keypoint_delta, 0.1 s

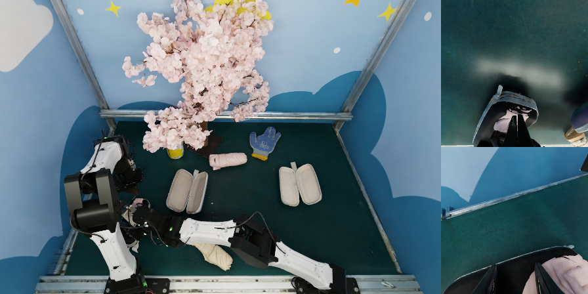R -313 838 341, -82 43 38, 41 -1 91, 43. L -298 820 437, 12 99 -12, 96 -9 28, 0. Camera 891, 2 78 63, 100 -3 0

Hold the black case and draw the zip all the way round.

R509523497502510494506509502 L501520505488502505489500503
